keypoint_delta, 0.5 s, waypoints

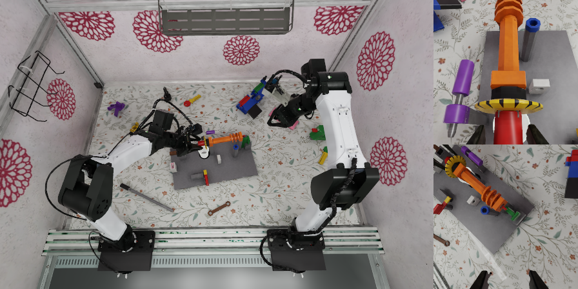R 180 643 407, -50 85 15, 61 22 76, 32. L -83 795 390, 76 63 18, 21 3 -98, 37. Camera 905, -1 90 44, 100 2 0

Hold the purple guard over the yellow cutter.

R445538552490482452454484461 L493494497503497489504498499
